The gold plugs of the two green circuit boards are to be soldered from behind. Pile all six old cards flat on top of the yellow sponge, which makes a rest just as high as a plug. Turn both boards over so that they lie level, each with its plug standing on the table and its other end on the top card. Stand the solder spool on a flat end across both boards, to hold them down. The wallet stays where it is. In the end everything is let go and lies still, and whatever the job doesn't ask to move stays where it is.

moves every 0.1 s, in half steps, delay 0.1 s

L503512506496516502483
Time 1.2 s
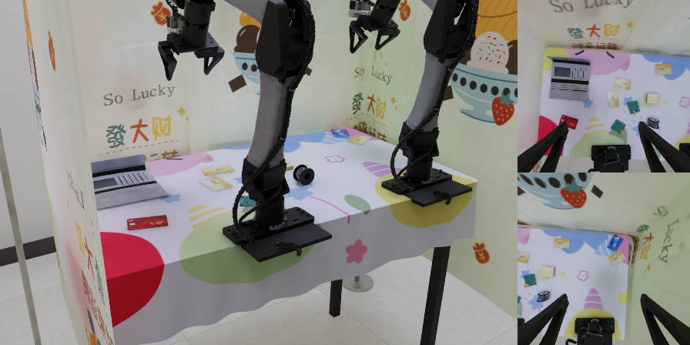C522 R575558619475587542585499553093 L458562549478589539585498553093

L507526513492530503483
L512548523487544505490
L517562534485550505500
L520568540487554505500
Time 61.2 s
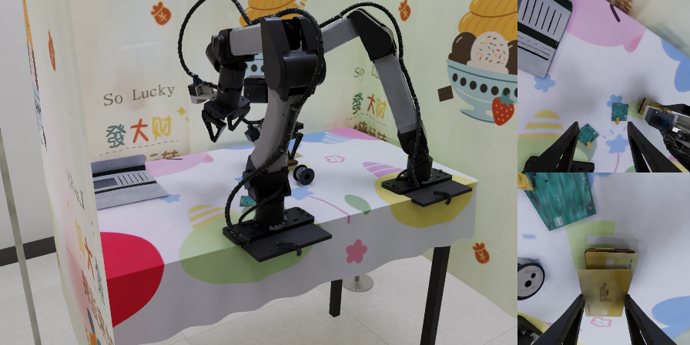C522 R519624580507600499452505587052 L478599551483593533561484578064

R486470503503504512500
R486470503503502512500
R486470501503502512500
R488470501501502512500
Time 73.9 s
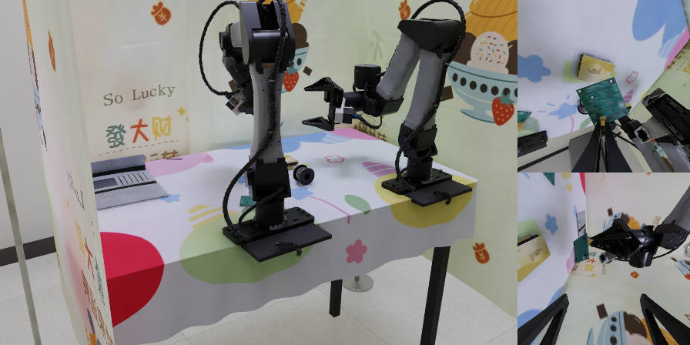C522 R530590587404502473501401489093 L511598571550585518552454572007

R502496496 L541440526482478440494
R500496496 L540442526482478440494
R500496498 L531452515485484454494
L527454515485482452494
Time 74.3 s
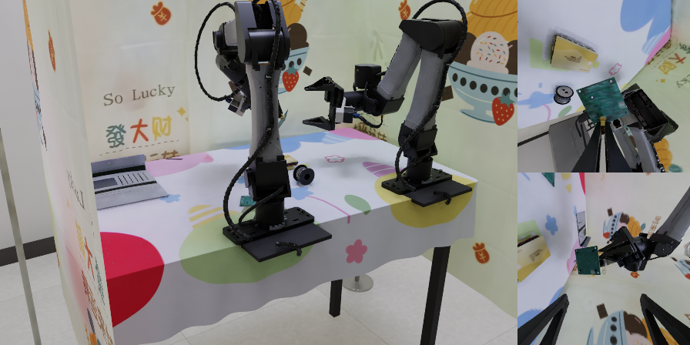C522 R531590587404503473500401490093 L515593576567572519533449579007

R500496498 L525454513485482454494
R500494498 L521458512486484458494
R500494500 L521458512486484456494
R498494502 L519458512487484454494
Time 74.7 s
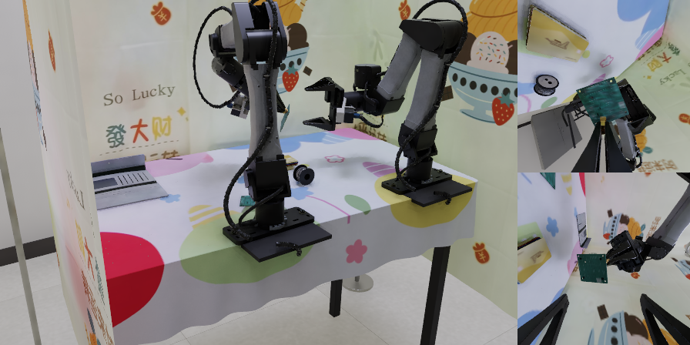C522 R531590587404503472500400490093 L517590579577561520518449584007

R498496502 L517462512486486456494
R494498499 L515466510486486456494
R488500497 L514470505486486456494
R482500496 L514470503487484454494
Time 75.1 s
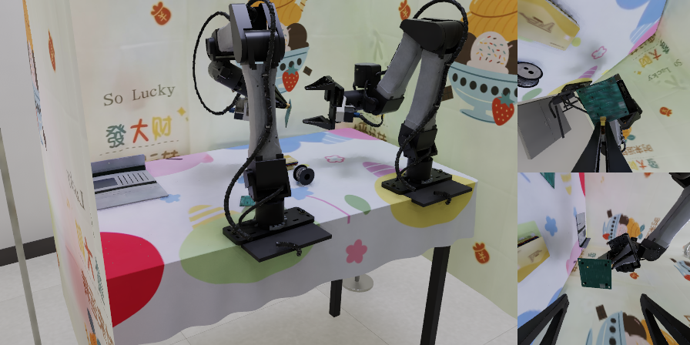C522 R531589587404502471501401489093 L519587580584549523505450587007

R484500498 L512476501488488465494
R490502501 L510478503491492473494
R493504505 L508478503494494481494
R493504505 L506482503495496485494
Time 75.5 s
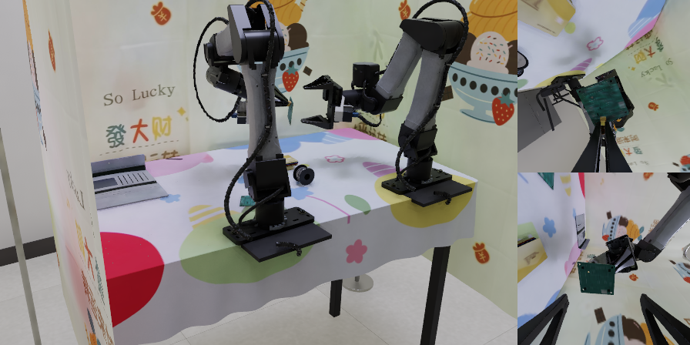C522 R530589586405502470501401489093 L520586581588540526496453588007

R494506503 L504484500495496485494
R496506504 L504486498495498487494
R496504504 L504488498495498489494
R498502502 L504492496495498491494
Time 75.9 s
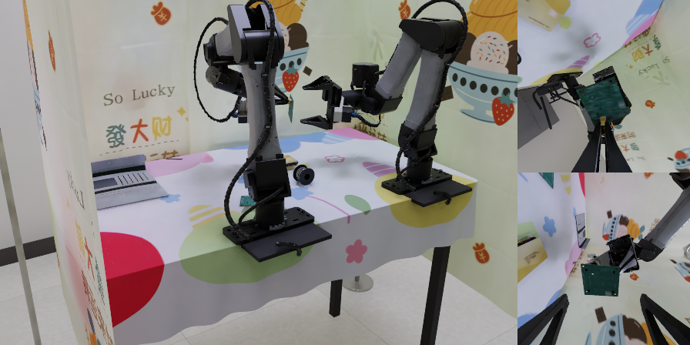C522 R529589586404503471501401489093 L520585581589537527493454588007

L502496498494500495494
hold
hold
hold
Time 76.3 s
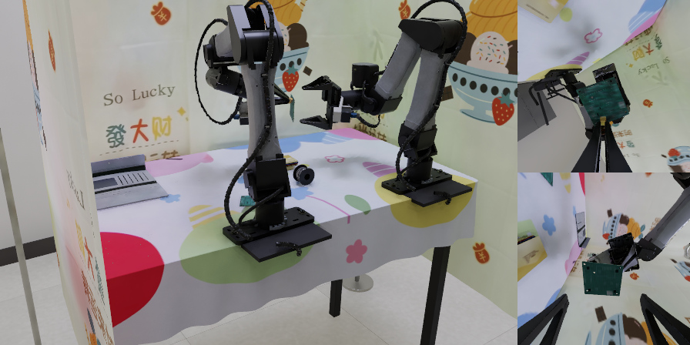C522 R529589586404502472501401489093 L520584581590535526491457590007

L498494502
L498494502
L498496502
hold
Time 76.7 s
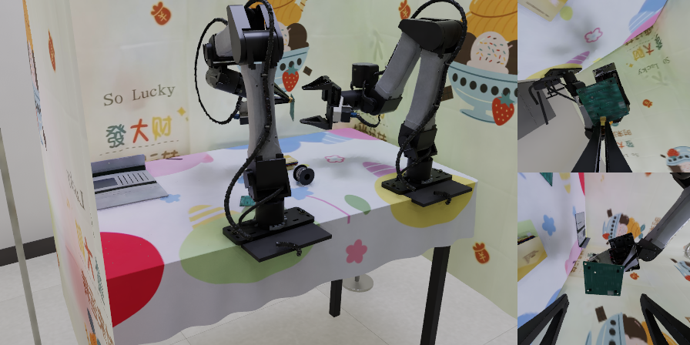C522 R529589586404502472501401489093 L520584581590535526491457590007

hold
hold
R488502495496504500500
R479502490494506499500
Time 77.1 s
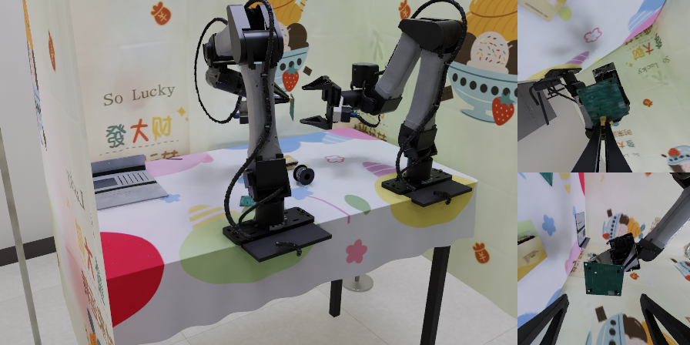C522 R529589586404502471501401489093 L520584581590535526491457590007

R475502489494508499500
R479502494494512499500
R488504501496512500500
R490504503496510500500
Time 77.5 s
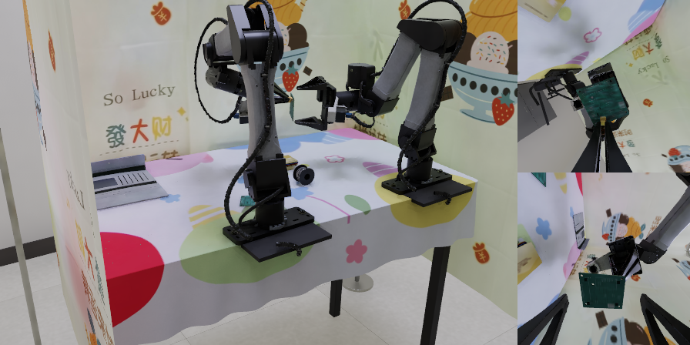C522 R525589584404502473500400491093 L520584581590535526491456590007

R489504505498506500500
R486504501
R484502500
R486496503
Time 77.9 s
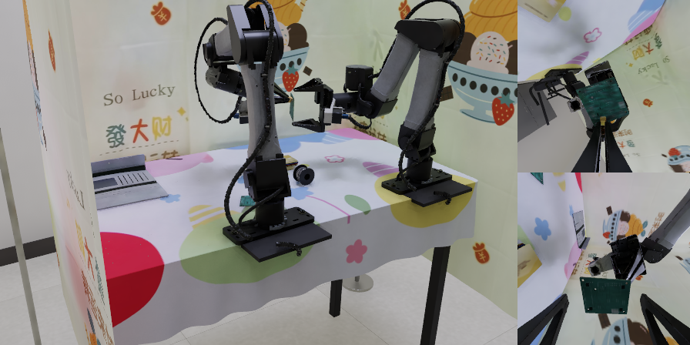C522 R523590583403502474499400493093 L520584581590535526491456590007

R491494505
R495492508
R495490508
R495492506
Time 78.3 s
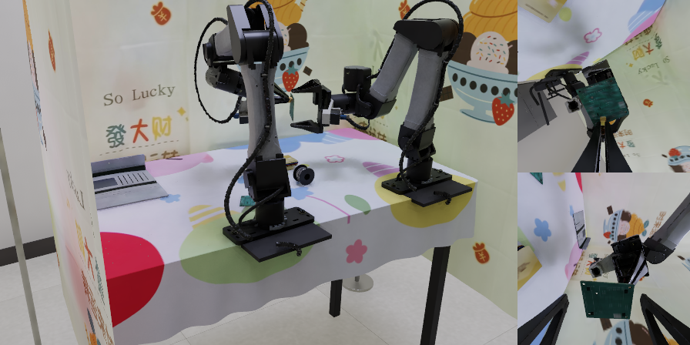C522 R522591583403503475499400494093 L520584581590535526491456590007

R497492506
R498494504
R500496504
R500496502
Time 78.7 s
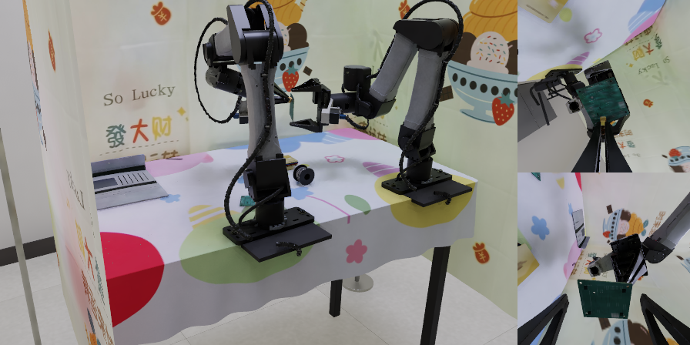C522 R521590583403502475500400493093 L520584581590536526492456590007

hold
hold
hold
R500500500500502500460
R500500500500502500460
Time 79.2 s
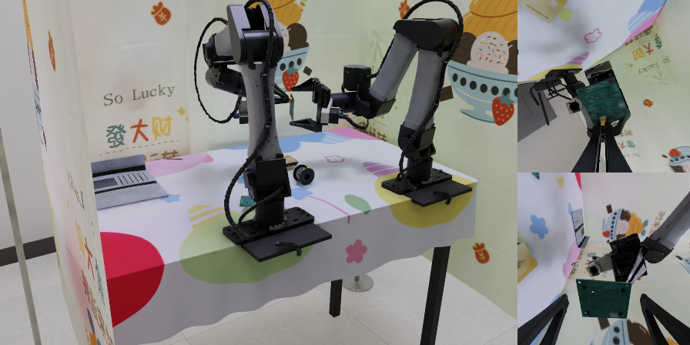C522 R521590584403502476500400493084 L520584581590536526492456590007

R500500500500500500475
R500500500500500500490
R500500500500500500491
R500500500500500500491
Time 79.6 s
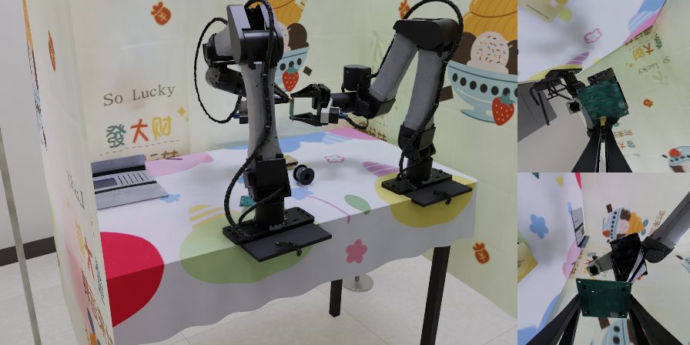C522 R521590584403502476500400493059 L520584581590536526492456590007

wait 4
L502500500502500500540
L502500500500500500540
L502500500500500500540
L500500500502500500520
L500500500502500500512
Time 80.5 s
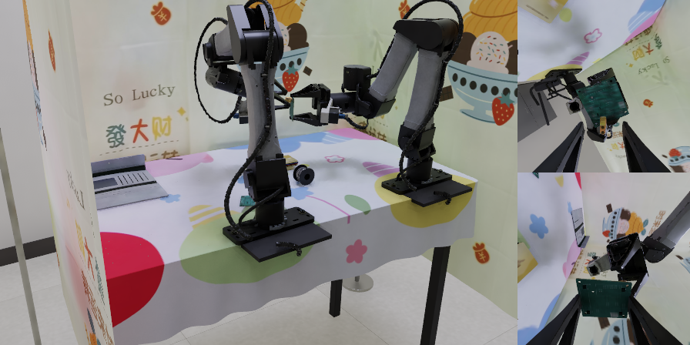C522 R521590584403502476500400493059 L520584581590536526492456590056

hold
hold
hold
hold
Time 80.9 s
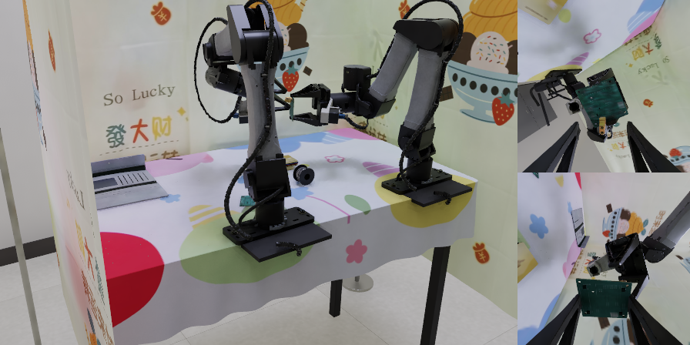C522 R521590584403502476500400493059 L520584581590536526492456589063

L480500496
L458500494
R512500501 L458510480505506513500
R524500502 L471526465509514525500
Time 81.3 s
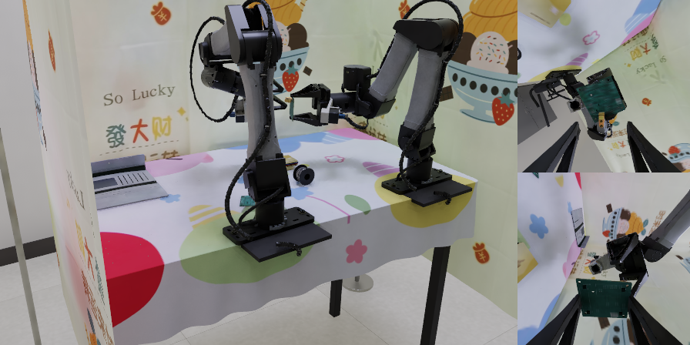C522 R521590584403502476500400493059 L516583581589536528491454588063

R528504499487502491490 L490538445510522535500
R529512495472506481490 L492542437514526542500
R525528491459506472490 L490540427515528546500
R523548494451508465490 L486540424517530546500
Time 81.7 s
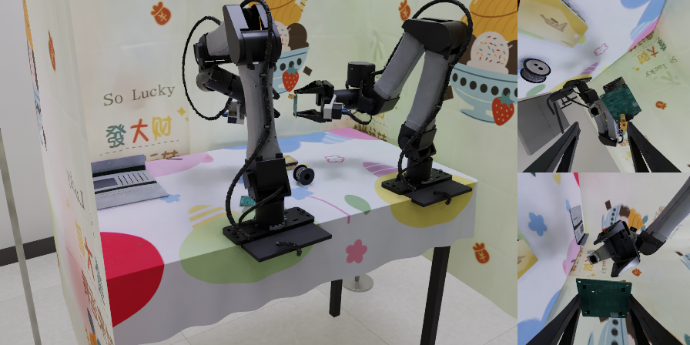C522 R524587585402503479498400496059 L514588575585547523506448585063

R516564500446512458490 L484546422515532548500
R510568501446514456490 L482550420513532546500
R500560504448516456490 L480552420511534545500
R491552505452516457490 L478552421513536546500
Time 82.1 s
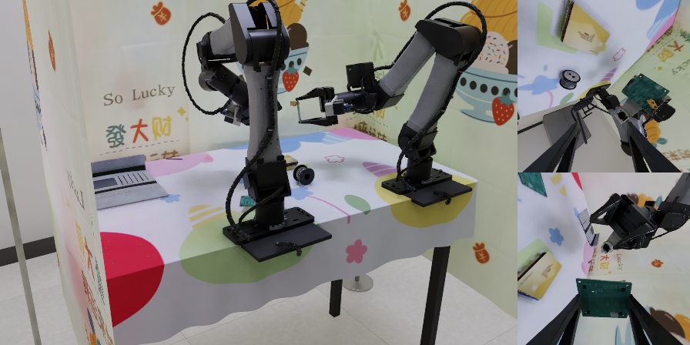C522 R526594585403515483481404519059 L512593563576563517529445578063

R486548503454516457490 L476552423513538546500
R486548501456516455490 L476552423511540545500
R484548500457518453490 L476552425511542545500
R484550500457518451490 L473550429510544543500
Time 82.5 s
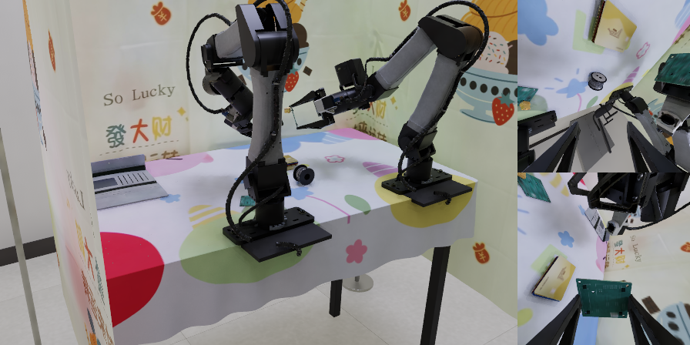C522 R523598586406530485466414539059 L510600551564577509552448568063

R484552500459520450490 L475550431508546543500
R486552501459520448490 L477548435506548541500
R486550499463520446490 L478546437506548539500
R486548497463520446490 L478542441504550537500
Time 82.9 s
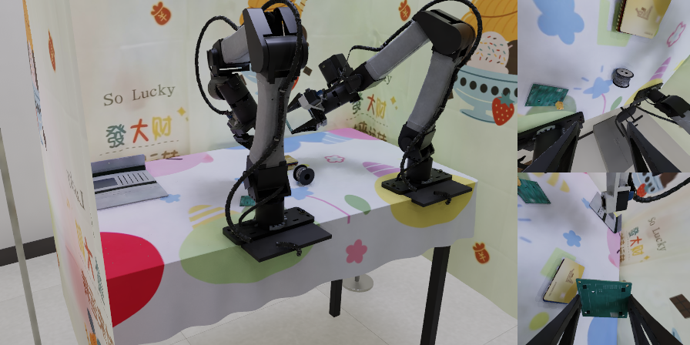C522 R519603587413548486453431555059 L508606541549587502573458554063

R486548495468520444490 L477538447504552535500
R488548495468522442490 L479536454502554534500
R491546493472522443490 L480534458501554532500
R495544493474520441490 L480532460501554532500
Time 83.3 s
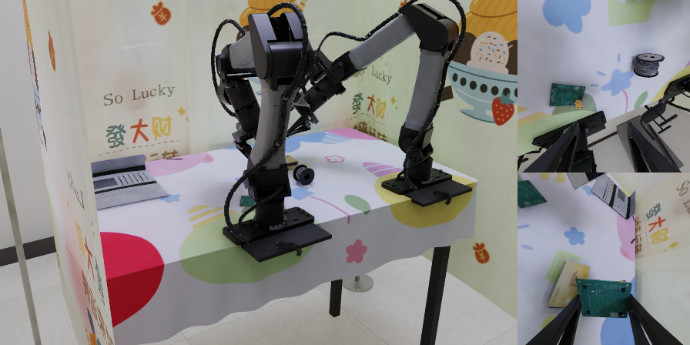C522 R513607587426565486445452568059 L506611533535594494589469533063

R501540492476520439490 L479528466501554530500
R503538492478520437490 L481526470501554528500
R509536489480518438490 L480524476499554526500
R516536486483518436490 L482522478499554526500
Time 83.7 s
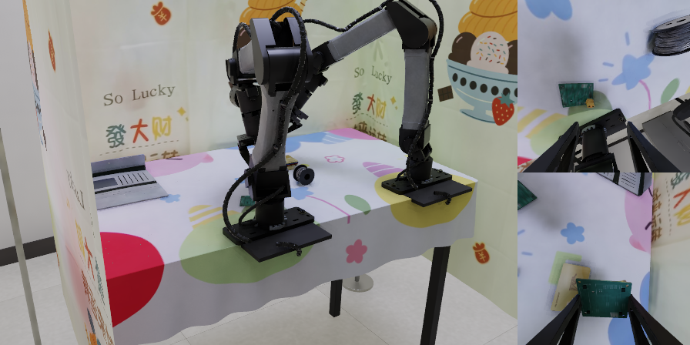C522 R508609588443581486442472576059 L505615527520597489598480509063

R522534484485518434490 L482520482499554526500
R526530485487516432490 L484518484501554526500
R530528485489516432490 L483516488502554524500
R536526484491514431490 L483516490500554524500
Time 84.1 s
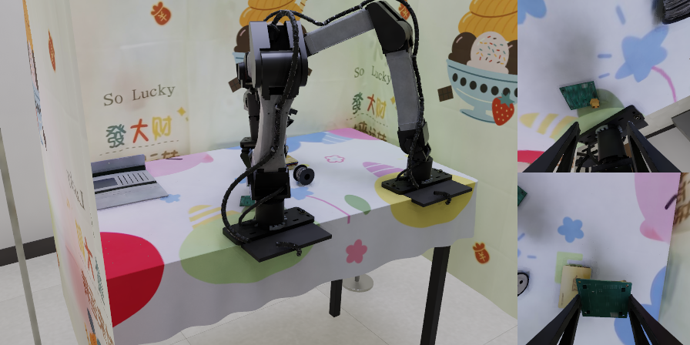C522 R505611588465593486444491582059 L505618525507599486598490483063

R542528482492510445490 L484516494500540520500
R546530483492506461490 L486520499499524514500
R546532483493504473490 L486520501499512510500
R534524485494502481490 L490516503499508506500
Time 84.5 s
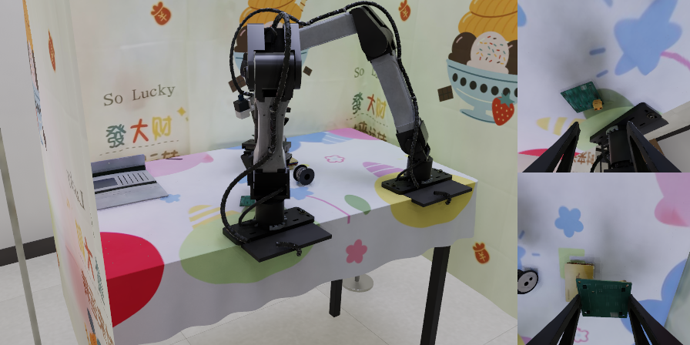C522 R506614588483598487447502585059 L504620524498599486594497466063

R528524487493500485490 L492510501499506506500
R526522487493498487490 L492506499497506506500
R524522484493498487490 L492506497497504506500
R524520484491498489490 L492506497498504504500
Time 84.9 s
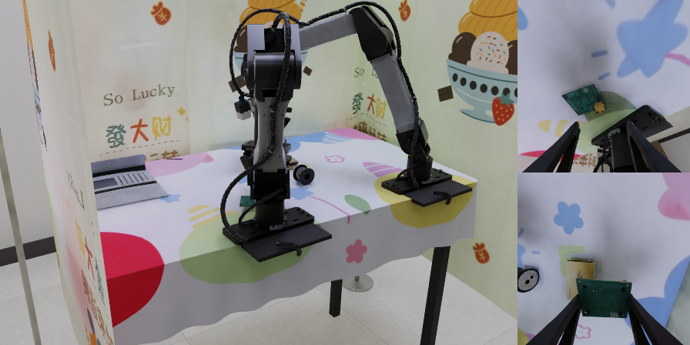C522 R506614588484598488448502586059 L504621524497599487594498465063

R522520486491498489490 L494506497496504504500
R520518486493498489490 L494504497498504504500
R513512489495498493490 L496502498
R509508491496498496490
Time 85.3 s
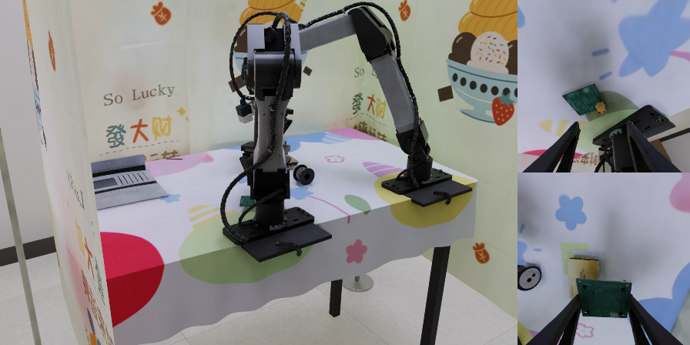C522 R509616587488598486449506586059 L503622524496599486593499464063

R503502494
R498500496
R496498498
R496498498
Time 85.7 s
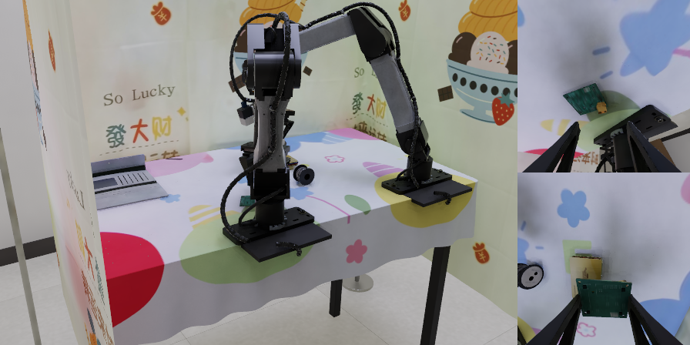C522 R510617587490598485449508585059 L503622524495599486593500463063

R496498500
R496498500
R496498502
R496498502
R498498502
R498496502
R498496502
R498496502
R498496502
R498496502
R498496502
R498496502
R498496502
R486508495 L500508500498500500473
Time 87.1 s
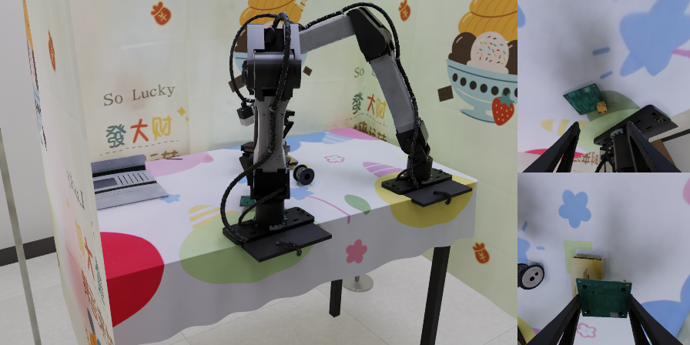C522 R510617586490598484448508585059 L503622524495599486593500463063

R475520487498502502490 L498516500498500500473
R477520490 L498516502500500500485
R477528488 L497516506
R479526490 L497514508
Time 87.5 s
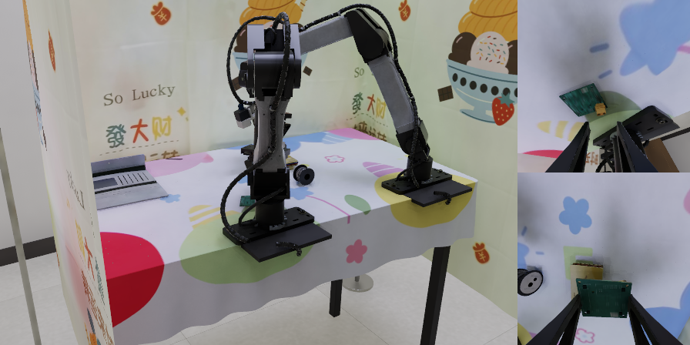C522 R507618585490598484447508584059 L503623523495599485593499463037

R475524489 L497516508
R479520492 L497514508
R486518497 L497514508
R492518501500506500490 L497514508
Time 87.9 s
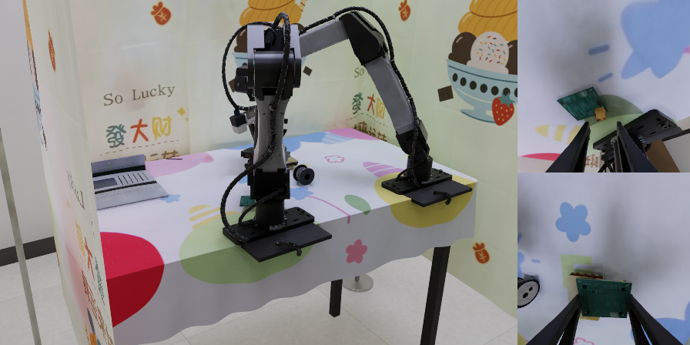C522 R505621583490598484446508584059 L503625523495599486593499463037

R494522501500506500490 L497514506
R498528502498506498490 L497514506
R502532500498504496490 L497516506
R504530498498504496490 L497512506
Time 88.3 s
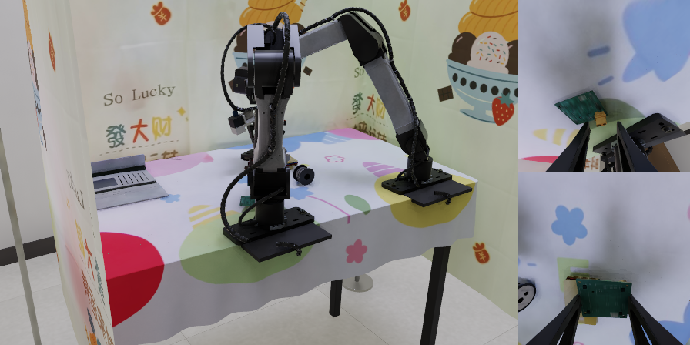C522 R503622583488598484447507584059 L503627523495599486593499463037

R506524497498504496490 L497508506
R508520497498504496490 L497504508
R510520497498504496490 L497504506
R510520497497504494490 L498502504
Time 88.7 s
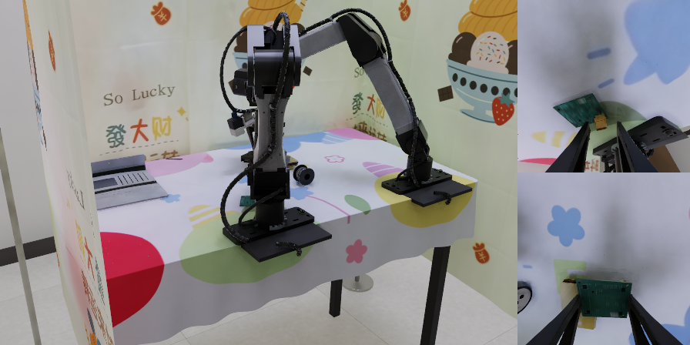C522 R503623584488598484447507584059 L503628523495599486593500462037

R511518495497504494490 L498502504
R508514497498504496490
R506510499
R504506498
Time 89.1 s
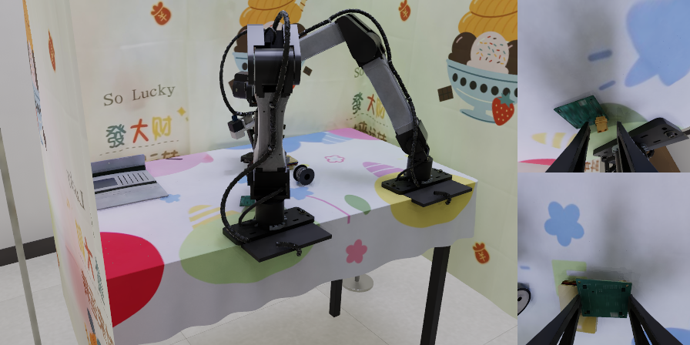C522 R504626583490598484448509585059 L503628524495599486593499463037

hold
hold
hold
hold
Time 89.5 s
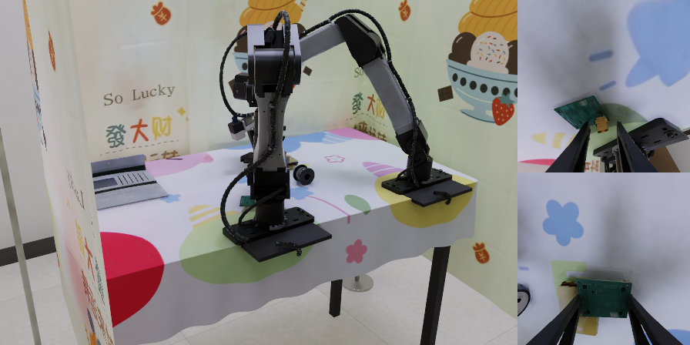C522 R504626583489598484449509585059 L503628524495599486593499463037

R500498500500500500514 L498498500500500500463
R500498500500500500510 L500500500500500500463
R500498500500500500507 L500500500500500500485
L500500500498500500485
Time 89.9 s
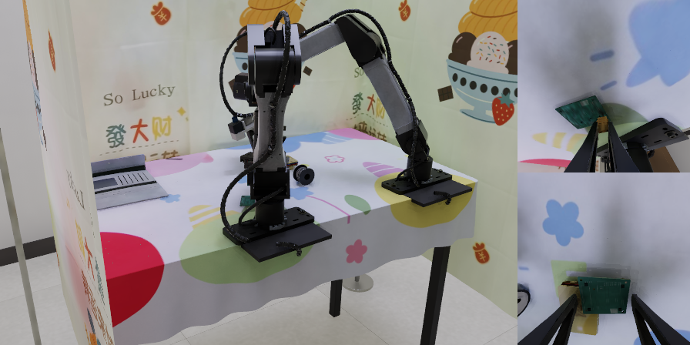C522 R504626583490598484449509585070 L502628524495599486593500463015

L500500500498500500485
hold
hold
hold
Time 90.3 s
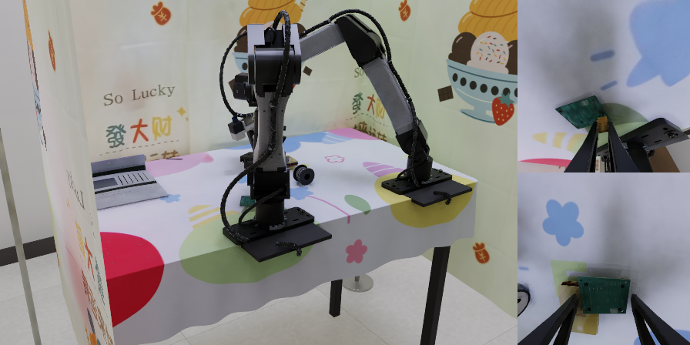C522 R504626583490598484449509585069 L502628524495599486593500463015

R500476500 L502472500
R500454500 L502444500
R510446501490512501500 L501438510514508503490
R518446502482526502500 L502444516525516507490
R530450501474536501500 L503454524531524509490
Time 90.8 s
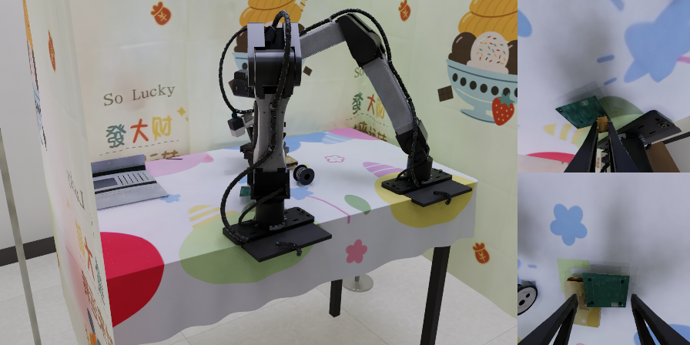C522 R504623583491598482451512586069 L502622526494599490592502462015

R533444507470544501500 L504456541533526511490
R536444506468546501500 L504456559537528512490
R534446502468546501500 L505456573541528512490
R534448498466544500500 L504456581545528513490
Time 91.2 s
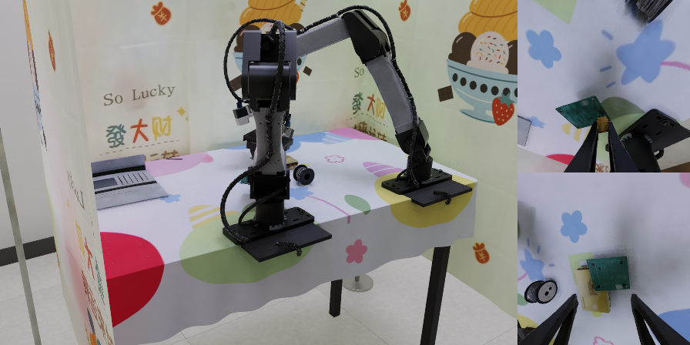C522 R509618585487595471470524592069 L503617530490599505586512451015

R532448499466544500500 L505456587547528513490
R530446503466546502500 L506456593551528513490
R528446505466546502500 L508452597553528514490
R526444505466546502500 L508452599555528512490
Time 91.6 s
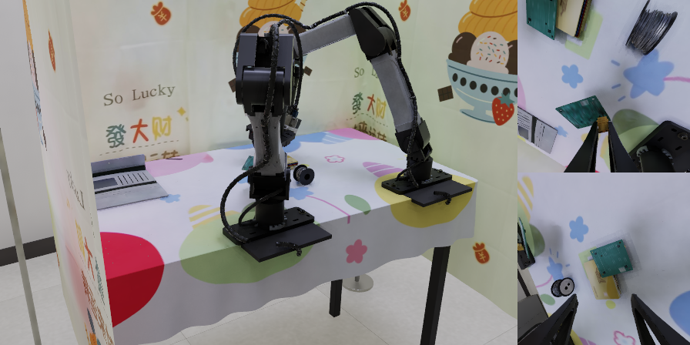C522 R513614586480589460492539592069 L504613540487596524578525443015

R524444504466544502500 L508452597553530512490
R522444504466544502500 L510456598553530512490
R522444504464544502500 L510458596553530514490
R521442508464544502500 L512456596553530514490
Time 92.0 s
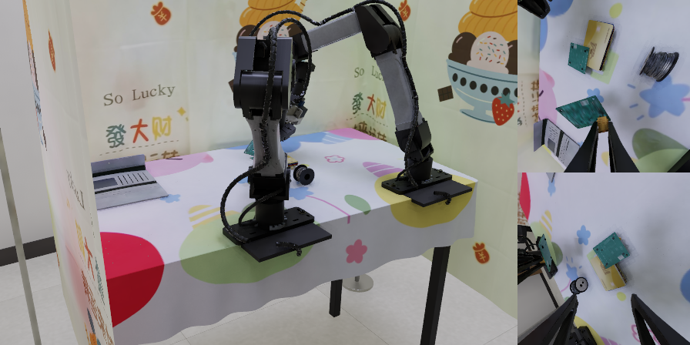C522 R517609589470582452513554584069 L505609552487588545568541439015

R519442508464542502500 L512450598555530512490
R517442510464542502500 L514446600557530510490
R517442508461542504500 L514444600559532510490
R515442510461542504500 L518442600559532510490
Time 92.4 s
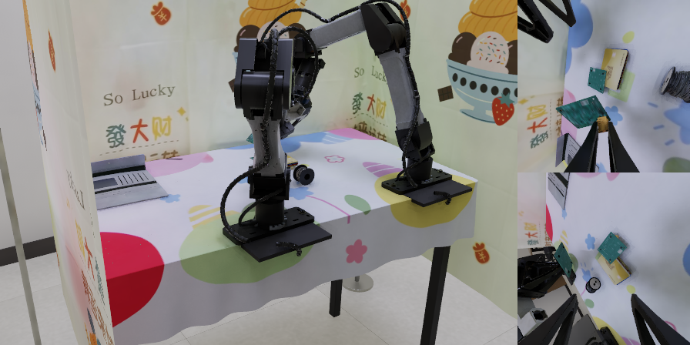C522 R519603592460574446530566568069 L506606563490577563556557440015

R513440509461540504500 L522440601559534508490
R509440511459540506500 L524436601559534508490
R507438513459538506500 L522430599561536508490
R507438513457538506500 L523428593563536509490
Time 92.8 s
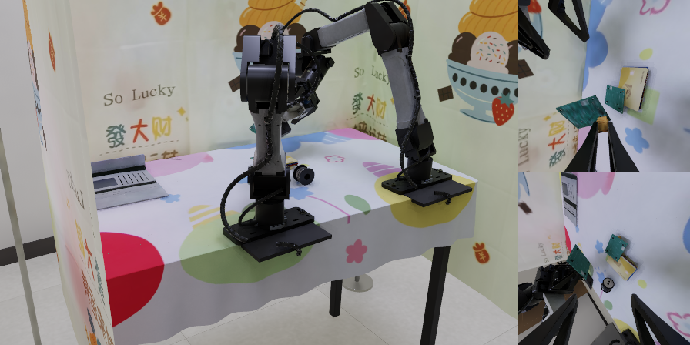C522 R521598595448564443543577547069 L507604574496564577544570444015

R505438515457536506500 L523424587564536507490
R500438516455536507500 L526422579565538509490
R496438518455534507500 L527420573565538509490
R492438519453532507500 L526420561567538509490
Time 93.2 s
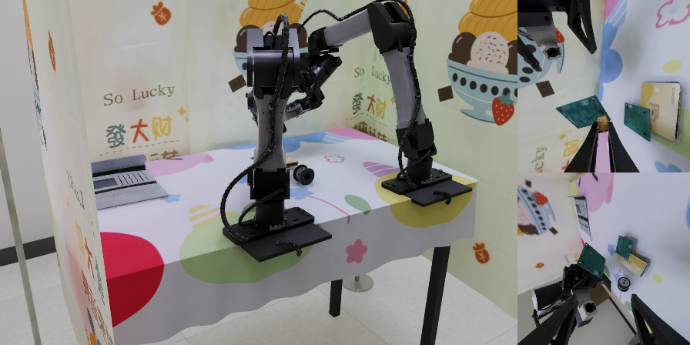C522 R522592599437551442549584521069 L508602585506548588534582453015

R488442519453530507500 L525420553565538509490
R488452515465522506500 L522422536555530508490
R486460517467518507500 L523422529554528508490
R486466517469514507500 L522426520550526507490
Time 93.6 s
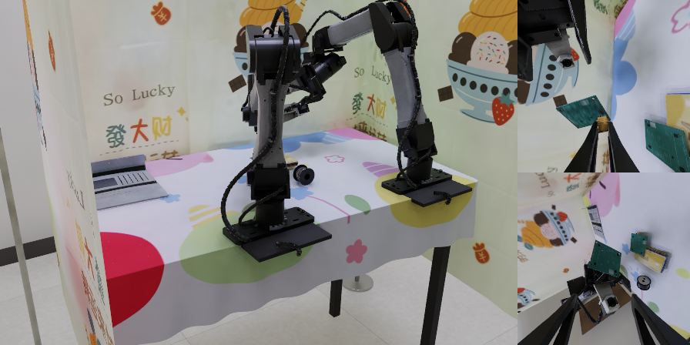C522 R521586601429539442550587498069 L509600592517531594526590465015

R486468519469514507500 L518440516546524505490
R490472517473514505500 L517446510540520504490
R489478509481510504500 L517446508542522506490
R485484505489506505500 L516444506544524507490
